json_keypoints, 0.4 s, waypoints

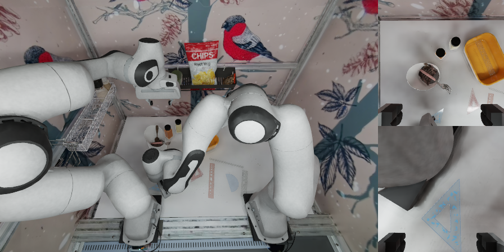R 110 225 62, -1 1 -100, 86 51 0, 71. L 371 204 394, 0 1 -100, 0 -100 -1, 78. Camera -210 69 894, 65 0 -76, -1 -100 -1
{"right": {"points": [110.8, 224.3, 181.9, 70.7, 201.9, 62.0, 148.7, 248.7, 61.7]}, "left": {"points": [371.1, 203.3, 514.1, 370.8, 155.2, 393.8, 370.8, 253.0, 394.4]}}

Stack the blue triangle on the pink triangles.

{"right": {"points": [109.0, 230.2, 181.3, 69.5, 206.6, 61.3, 148.2, 254.3, 61.3]}, "left": {"points": [370.9, 202.7, 514.1, 370.6, 154.6, 393.7, 370.5, 252.6, 394.4]}}
